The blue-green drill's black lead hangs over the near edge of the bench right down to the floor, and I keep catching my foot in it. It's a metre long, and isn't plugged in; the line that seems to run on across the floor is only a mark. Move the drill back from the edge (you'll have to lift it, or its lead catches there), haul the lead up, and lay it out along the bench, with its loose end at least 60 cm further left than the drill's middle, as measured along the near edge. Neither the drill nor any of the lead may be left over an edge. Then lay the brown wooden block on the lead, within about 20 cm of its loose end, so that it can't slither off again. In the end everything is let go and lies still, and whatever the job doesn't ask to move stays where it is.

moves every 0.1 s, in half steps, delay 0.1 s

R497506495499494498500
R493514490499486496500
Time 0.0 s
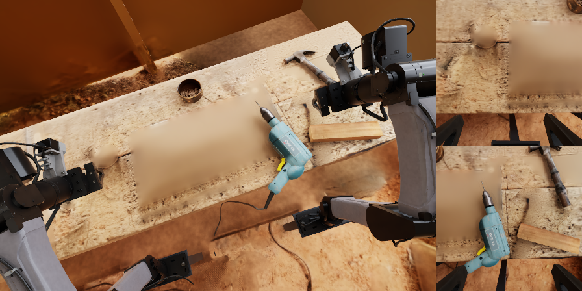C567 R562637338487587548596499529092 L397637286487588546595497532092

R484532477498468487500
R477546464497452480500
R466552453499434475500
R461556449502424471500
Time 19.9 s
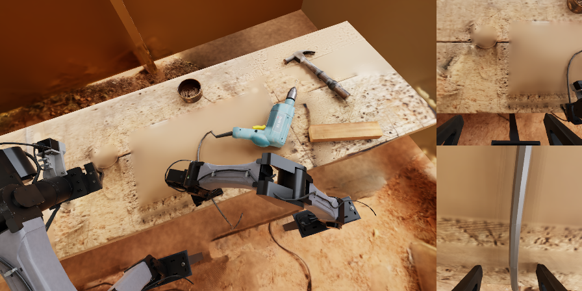C567 R469716287500600499590500543059 L397637286487588546595497532092

hold
R499500504
R499500504
R499500504
R499500504
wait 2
R498500501502500501460
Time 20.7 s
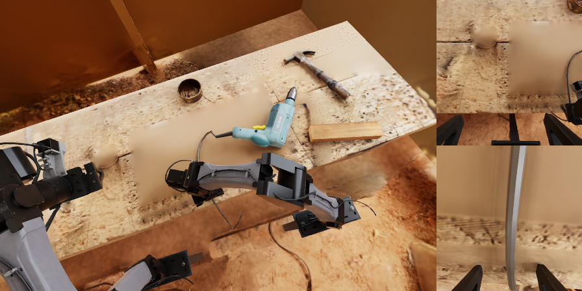C567 R470716286501600499590500543059 L397637286487588546595497532092

R498500501502500501460
R498500501502500501460
R499500504502500501480
R499500504502500501493
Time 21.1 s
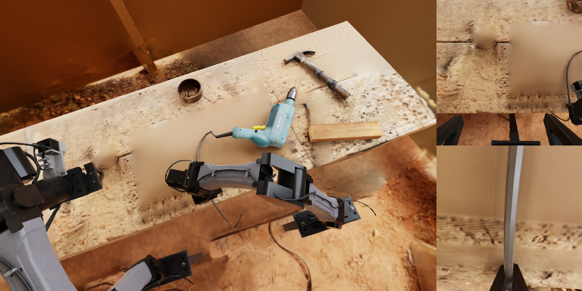C567 R470716286501600499590500543008 L397637286487588546595497532092

R499500504502500501493
R498500501502500501493
hold
hold
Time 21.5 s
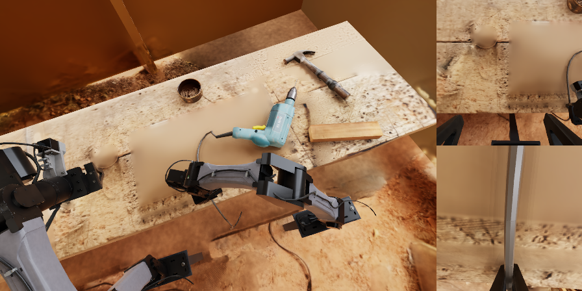C567 R470716286501600499590500543008 L397637286487588546595497532092

hold
R499500504
hold
hold
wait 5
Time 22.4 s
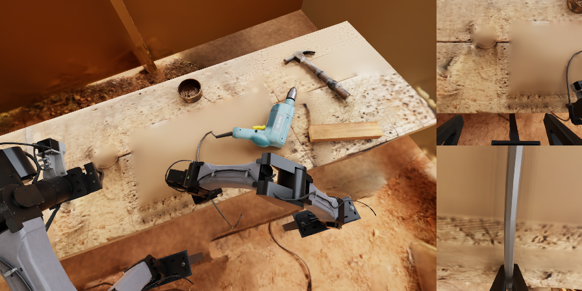C567 R470716286501600499590500543008 L397637286487588546595497532092

R497494503 L506506500
R496490505 L513512500498500499500
R494474513 L527530500495500496495
R492460519 L542540500495500496495
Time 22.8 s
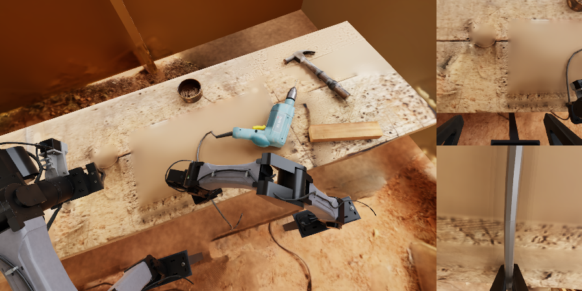C567 R470716287501600499590500543008 L399640286490589544595496530090

R487438530501500502493 L561556497493500496490
R487424538499502504493 L574566497492498498492
R488416555498508506493 L582576497490496497488
R494414565500514508493 L582582499490492497492
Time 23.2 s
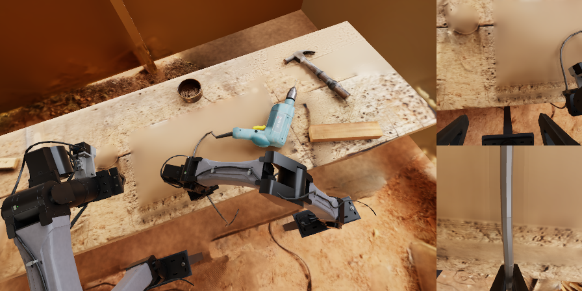C567 R465708292496600502591502542008 L413652285496594535597495525077

R492416577500522515493 L580584503491490495488
R490418585501530519493 L580584505491488495492
R482414599504538530493 L580584505493486496488
R471408612505546539493 L582586505493486496492
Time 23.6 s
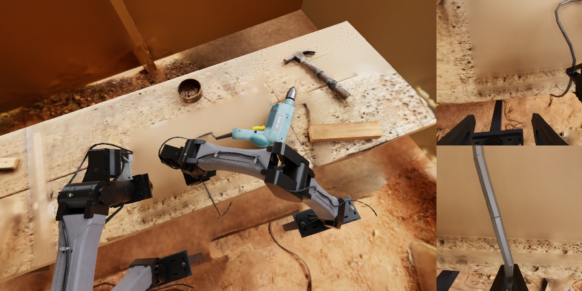C567 R463700304491599504595507531008 L428668284499597525597495523061

R465404621507552546493 L583590508492486493488
R453392626512554553493 L585594510490488493492
R441384631514554560493 L584596512488488492488
R441382631514554560493 L585596510488490492492
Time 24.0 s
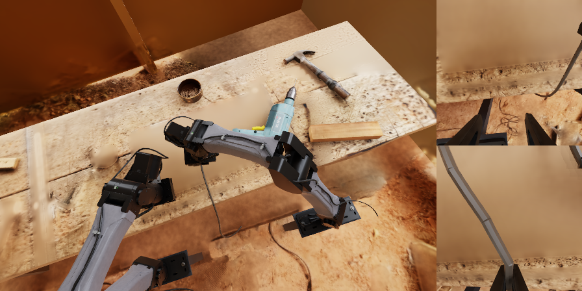C567 R462695319481598510598518509008 L443683283501599517597495523046

R440382635513554562493 L574580509490490493492
R442386635511552562493 L565568506492490491500
R444398634508550559493 L546546505494490492500
R445410630507548556493 L533534501495492494500
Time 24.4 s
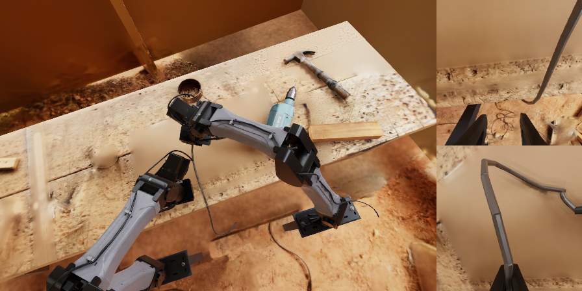C567 R456683337464591522591540488008 L453694285503599512597494525039

R446424628505548554493 L518520497495494496500
R447430624503546553493 L510514493497496497500
R449428618503544553493 L503512490494496498500
R453420618506542552493 L501512488494498500500
